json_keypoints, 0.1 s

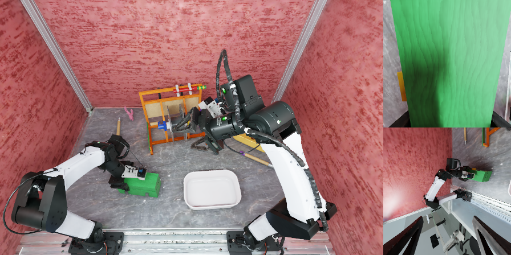R 181 -49 456, 9 85 -53, -3 -53 -85, 87. L 227 210 69, -7 -25 -97, -99 12 4, 70. Camera -131 -60 883, 63 -1 -77, -1 -100 0
{"right": {"points": [169.9, -150.7, 519.5, 182.7, -21.2, 501.6, 179.7, -77.2, 411.1]}, "left": {"points": [234.8, 239.7, 184.6, 182.1, 215.1, 70.4, 271.5, 204.5, 66.9]}}

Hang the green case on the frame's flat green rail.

{"right": {"points": [169.8, -150.5, 519.7, 182.6, -20.8, 502.2, 179.6, -77.4, 410.8]}, "left": {"points": [235.0, 238.7, 217.6, 193.1, 212.7, 101.5, 269.7, 203.7, 101.6]}}
